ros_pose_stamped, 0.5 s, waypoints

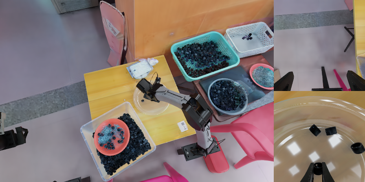R 388 -231 -15, 30 -22 -93, -57 -82 1, 15. L 275 445 272, 45 0 -89, -1 -100 0, 92. Camera 51 -28 966, 37 -10 -92, -26 -96 0
right_pose: {position: {x: 0.3884, y: -0.2306, z: -0.0151}, orientation: {x: 0.937, y: -0.293, z: 0.177, w: 0.060}}
right_gripper: {position: 0.0153}
left_pose: {position: {x: 0.2747, y: 0.4446, z: 0.2724}, orientation: {x: -0.973, y: 0.006, z: -0.231, w: 0.001}}
left_gripper: {position: 0.0922}

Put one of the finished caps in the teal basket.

right_pose: {position: {x: 0.3905, y: -0.2295, z: -0.0063}, orientation: {x: 0.937, y: -0.294, z: 0.180, w: 0.058}}
right_gripper: {position: 0.0030}
left_pose: {position: {x: 0.2747, y: 0.4446, z: 0.2725}, orientation: {x: -0.973, y: 0.006, z: -0.231, w: 0.001}}
